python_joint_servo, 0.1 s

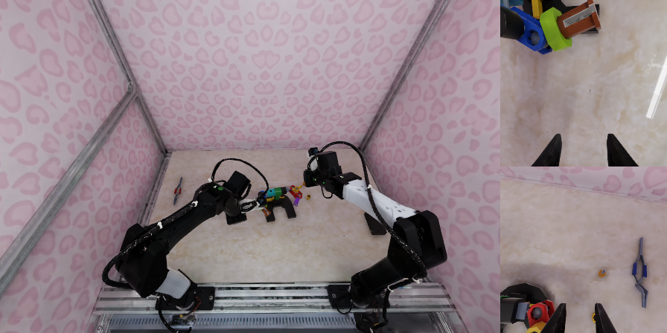R joints 18 89 66 -20 4 5, 424 -178 172, 70 16 -69, 21 -98 -2, 25. L joints -36 84 66 -52 1 45, 262 113 133, 25 -20 -95, -96 -20 -21, 41. Camera -133 67 872, 66 0 -75, -1 -100 -1
right.servo_j([0.318, 1.560, 1.151, -0.346, 0.069, 0.083])
right.gripper.move(0.025)
left.servo_j([-0.622, 1.464, 1.146, -0.915, 0.012, 0.777])
left.gripper.move(0.041)

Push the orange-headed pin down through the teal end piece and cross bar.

right.servo_j([0.270, 1.761, 1.464, -0.677, 0.039, 0.091])
left.servo_j([-0.624, 1.446, 1.144, -0.890, -0.005, 0.774])
